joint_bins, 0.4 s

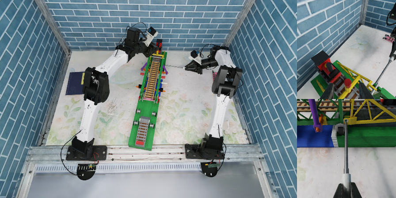R joints -12 145 127 -76 -59 -93, 500 -258 104, 14 85 -51, 98 -18 -2, 12. L joints -25 138 124 -13 28 13, 567 -52 214, 52 -76 -39, -83 -56 -1, 36. Camera -171 13 890, 49 -3 -87, -1 -100 2

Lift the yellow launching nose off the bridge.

128 128 128 128 128 128 0 127 131 131 126 126 126 99
